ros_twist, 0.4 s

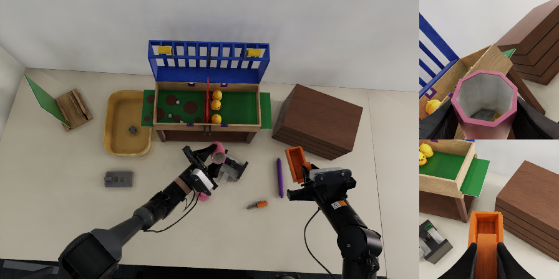R 333 -277 297, 74 19 -64, 24 -97 0, 16. L 389 -45 196, 74 -67 -7, -56 -55 -61, 43. Camera 195 -3 1002, 28 -2 -96, 5 -100 3

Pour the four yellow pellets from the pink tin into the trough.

right_twist: {linear: {x: 0.000, y: 0.000, z: 0.000}, angular: {x: 0.00, y: 0.00, z: 0.00}}
right_gripper: {position: 0.000}
left_twist: {linear: {x: 0.057, y: -0.097, z: 0.087}, angular: {x: 0.28, y: -0.49, z: -0.40}}
left_gripper: {position: 0.000}
